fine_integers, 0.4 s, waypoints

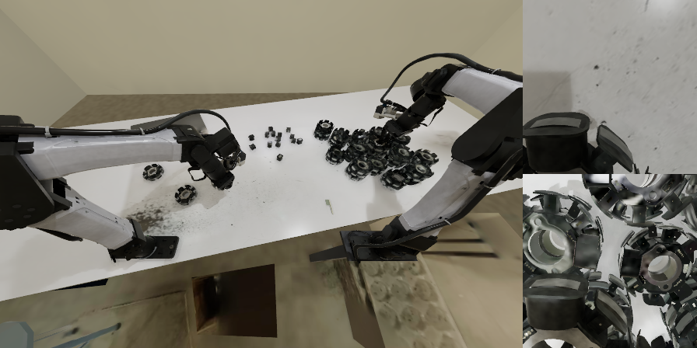R 387 -505 138, 9 5 -99, 40 -92 -1, 34. L 215 142 85, 11 -12 -99, -71 -70 0, 35. Camera -61 1 573, 54 1 -84, 0 -100 -1
38722,-50458,13762,-30420,-6273,-1594,3382,21513,14163,8466,28325,-11857,2326,3504

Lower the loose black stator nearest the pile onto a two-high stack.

40795,-56678,13680,-30511,-5727,-2460,0,22541,5712,9619,26807,-13841,3158,0
